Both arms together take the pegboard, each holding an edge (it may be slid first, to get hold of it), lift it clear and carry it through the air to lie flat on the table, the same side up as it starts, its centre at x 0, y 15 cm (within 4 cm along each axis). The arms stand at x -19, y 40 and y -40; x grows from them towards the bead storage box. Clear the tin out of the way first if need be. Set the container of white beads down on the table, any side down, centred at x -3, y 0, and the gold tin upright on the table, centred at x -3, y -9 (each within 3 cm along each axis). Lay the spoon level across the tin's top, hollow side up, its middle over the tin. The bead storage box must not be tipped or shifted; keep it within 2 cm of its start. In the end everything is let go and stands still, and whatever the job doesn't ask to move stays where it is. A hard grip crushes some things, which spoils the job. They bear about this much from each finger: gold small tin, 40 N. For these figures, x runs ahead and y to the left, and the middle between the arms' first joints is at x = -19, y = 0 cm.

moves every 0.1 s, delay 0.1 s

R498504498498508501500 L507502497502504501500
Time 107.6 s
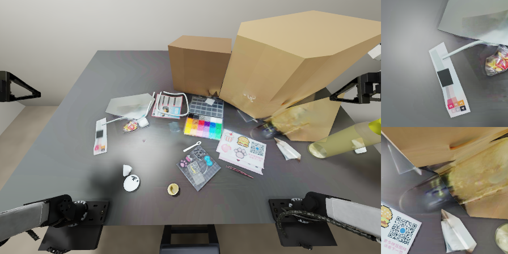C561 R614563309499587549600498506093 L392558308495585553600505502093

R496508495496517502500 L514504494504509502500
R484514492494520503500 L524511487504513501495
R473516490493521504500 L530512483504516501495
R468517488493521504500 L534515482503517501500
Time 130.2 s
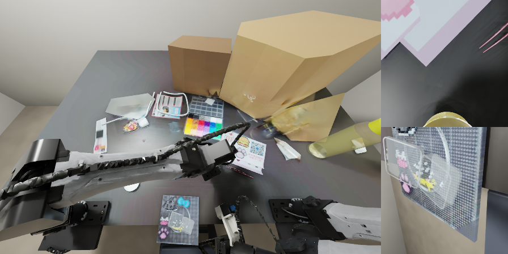C561 R515626217427568507568573499046 L530630279537591519541503409039

L500512499
L500510500
L500510500
L500510500
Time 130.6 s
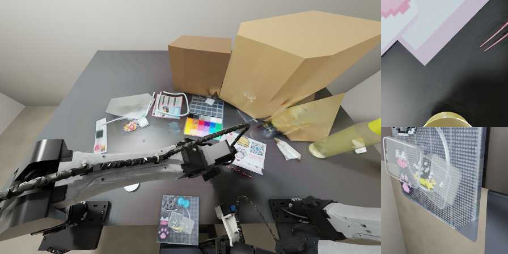C561 R515626217427568507568573499046 L530631279537591519541503409039

L500509500
L500505500
hold
hold
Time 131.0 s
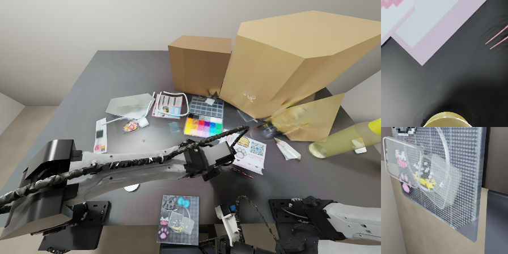C561 R515626217427568507568573499046 L530633279535592519541503409039

hold
hold
hold
L499500500500500500518
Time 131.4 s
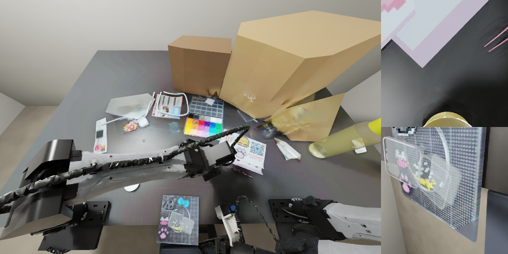C561 R515626217427568507568573499046 L530633279535592519541503409039

L499500500500500500518
L499500500500500500511
hold
hold
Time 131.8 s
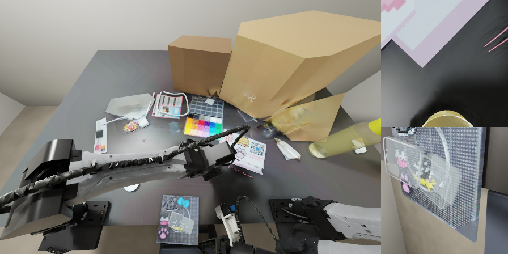C561 R515626217427568507568573499046 L530633279535592519541503409056

hold
L493493497499500501500
L488485495499499502500
L484469490496496497500
L483452487494492491500
L478447482491489487500
L476451479489486484500
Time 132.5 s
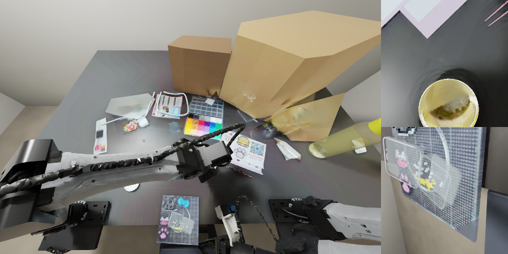C561 R515626217427568507568573499046 L524625276536592517547498412056

L479468481489488487500
L477481480488488489500
L476486479487487489500
L474487479487488490500
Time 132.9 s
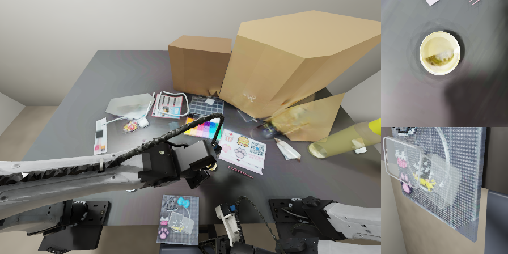C561 R515626217427568507568573499046 L513620270542590512557485419056

L475482477487486488500
L477480476487485486500
L481484479488487487500
L481486476487486487500
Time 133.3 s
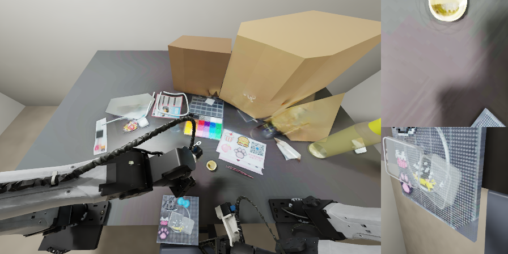C561 R515626217427568507568573499046 L502618263547588508566471431056

L482488474486485486500
L484491477488487489500
L485490475487486488496
L486491474486484486500
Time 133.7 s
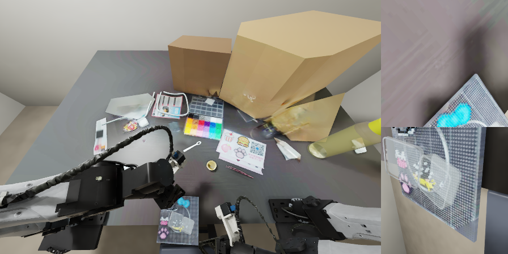C561 R515626217427568507569573499046 L495617256553585505572459444055

L487494478489487489500
L487494475488485488500
L489494474487482487500
L490497480489485490500
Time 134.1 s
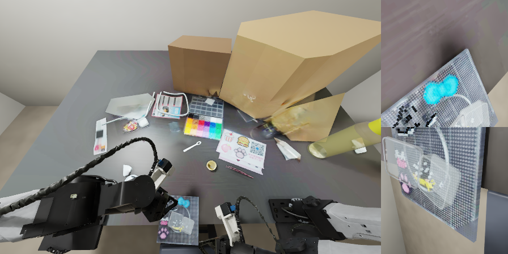C561 R515626217427568507569573499046 L488618246559580501574446459052

L490497480489482489495
L491498479488479488495
L491500483491483490500
L491500483489481489500
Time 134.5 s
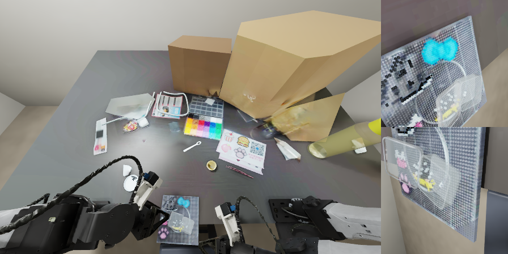C561 R515626217427568507569573499046 L481621235564577499574438474048

L493499483489478488500
L493500485491482490500
L493500487492487492500
L496499493494490493500
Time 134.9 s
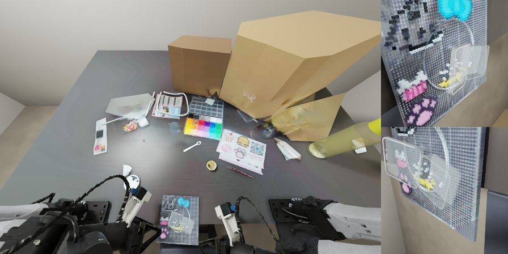C561 R515626217427568507569573499046 L478623228568573501573432490048

L493502489496494494500
L493502488497496495500
L494501492498496496500
L496500496498496496500
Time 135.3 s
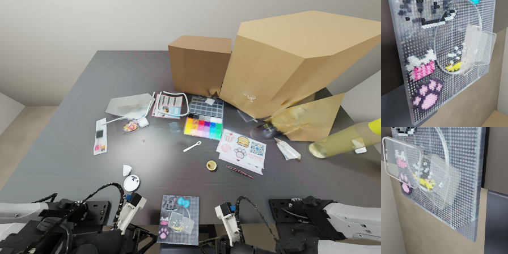C561 R515626217427568507569573499046 L475625223570572499572431494048

L497500498498497496500
L497500498499498497500
L497500497499498497500
L498499498499498497500
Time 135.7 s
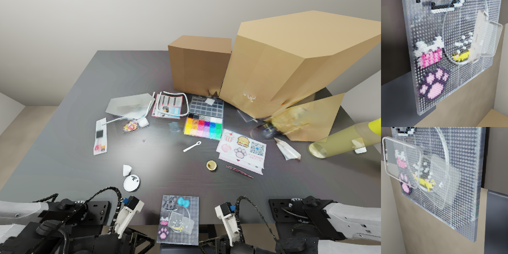C561 R515626217427568507569573499046 L473625221570571498571430495048

L498500500500498497500
L498500500500498497500
L498499501500498497500
L499499502500498497500
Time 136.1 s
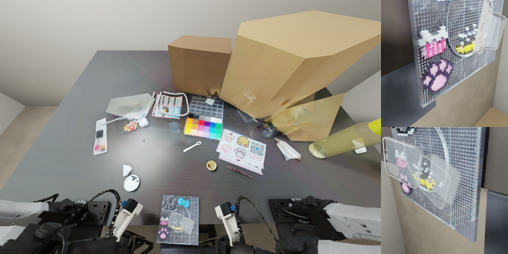C561 R515626217427568507569573499046 L472626219570571497571430496048

L500498504500498497500
L500498504501498497500
L500498503501499497500
L500498503
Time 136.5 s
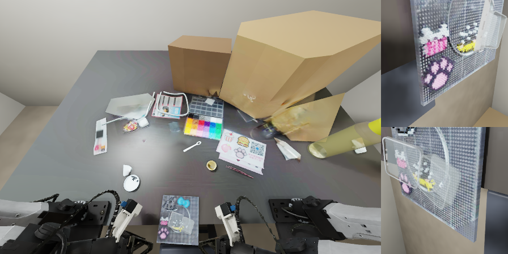C561 R515626217427568507569573499046 L472626219571571498570429497048

L501499503
L501499502
hold
hold
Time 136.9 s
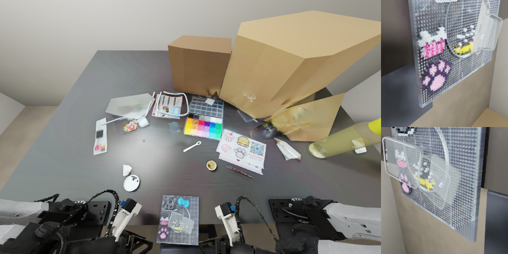C561 R515626217427568507569573499046 L472626220572569499569428497048

hold
hold
hold
R494501497499499503500 L508499497498501496500
R489502495497498505500 L515497493496501492500
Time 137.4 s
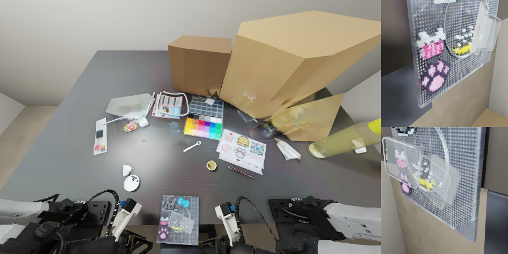C561 R515626217427568507568573499046 L473625220573568498568427497048

R488513495498498504500 L516508494497501494500
R490520496499497501500 L514515497498501497500
R492516498 L510512499
R490512499 L510509499498501499500
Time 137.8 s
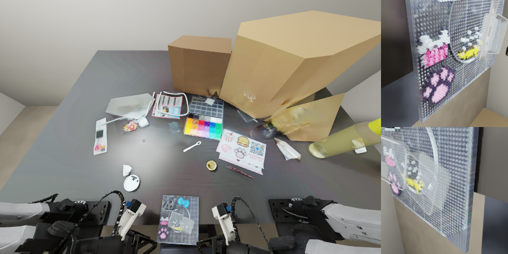C561 R514633216428569506569572501046 L475631220574568499568426497048

R489508499498499502500 L511507498
R489508500 L509509498499501500500
R489506500 L509508497
R487503499 L510505496
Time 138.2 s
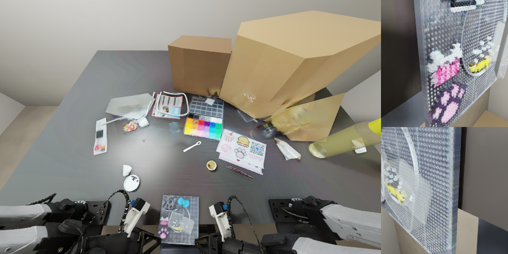C561 R513636217429570505570571501046 L477634220574568499568426496048

R486502498 L510505497
R486499497498500503500 L509503497
R485497497498500503500 L508502498498501501500
R486496498498500503500 L506503499
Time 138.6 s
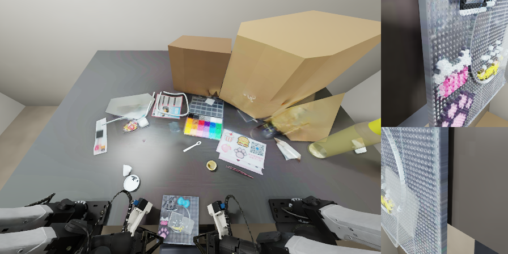C561 R511638217429570505570571502046 L479636220573568500568427496048

R487498499 L505505499499501503500
R490498499499500502495 L505503498499501502495
R490497498499500502495 L506501496498501501495
R490495498498500502490 L506499496498501500490
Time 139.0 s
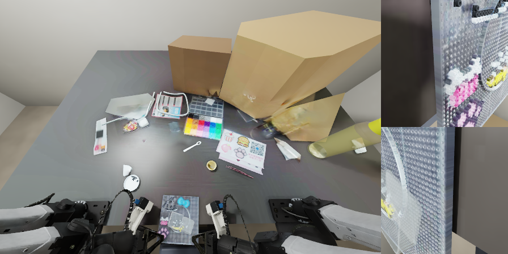C561 R510639217429570506570571502041 L478638221572569500569428496043

R491495498498500502490 L506499496498501500490
R492497498499500502490 L506498496498501500490
R493497498499500501490 L506498497498501500490
R494497499499500501490 L505498497498501500490
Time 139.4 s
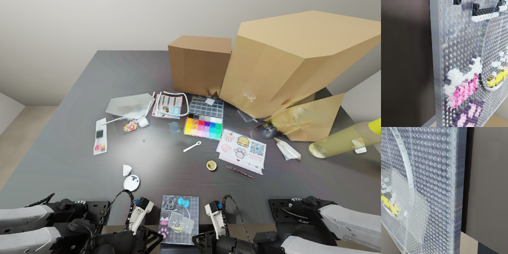C561 R509639217429570505570572501026 L479638220572569500569428496028

R496498499499500501490 L502499498499500500490
R499500500499500501490 L500500499499500501490
R499500500500500501491 L501500499500500500490
R500500500500500500495 L502497499499500499491
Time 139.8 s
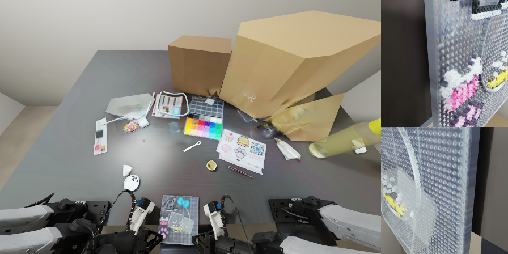C561 R508638217428569505569572501018 L479638220571570499570429496018

R500500500500500500495 L502498499500500499495
R500500500500500500495 L502498499500500499495
R500500500500500500505 L502498499500500499495
L502498499500500499505
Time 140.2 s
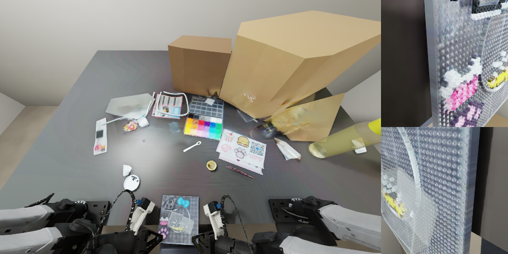C561 R508638217428569505569572501018 L479638220571570499570429496017

L502498499
L502498499
L502498500
L502498500
L502498499
L502498499
L502498500
L502498500
L502498500
L502498499
L502498500
R503499501501500498500 L495499502501500503500
R507497503502500495500 L489500505502500507500
R506487504501500495500 L488490505502501507500
R506479505501500495500 L488482505502502506500
R502475508501500496500 L485478507501506505500
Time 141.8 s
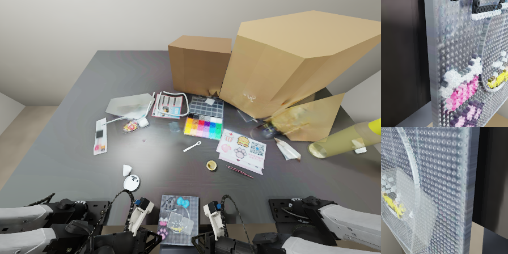C561 R508634217428569505569572501018 L479634220570571499571430496017

R499475511501500496500 L483478508501510504500
R490479520501502497500 L479483514500515503500
R484482525500502499500 L478486518500519501500
R489490519 L483494510500517501500
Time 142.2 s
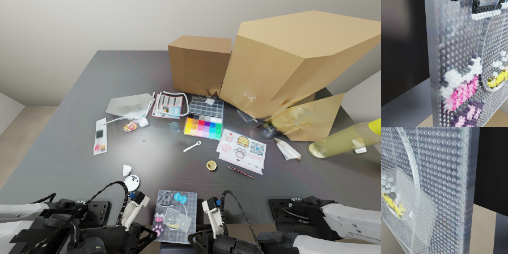C561 R504626223427568508568573498018 L475625227569572495572431493017

R487494522500501498500 L482499510499518500500
R485498525500502498500 L480503513499519499500
R485499524 L481504510499519499500
R483500526501502498500 L479505511499519499500
